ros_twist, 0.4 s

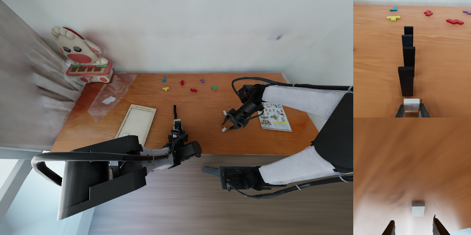R 261 -266 32, -22 26 -94, -75 -66 -1, 37. L 262 18 29, 94 6 -34, 7 -100 0, 13. Camera 68 15 564, 42 1 -91, 1 -100 -1

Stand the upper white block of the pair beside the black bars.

right_twist: {linear: {x: 0.000, y: 0.000, z: -0.018}, angular: {x: 0.00, y: 0.00, z: 0.00}}
right_gripper: {position: 0.036}
left_twist: {linear: {x: -0.001, y: 0.001, z: -0.006}, angular: {x: 0.00, y: 0.00, z: 0.00}}
left_gripper: {position: 0.000}
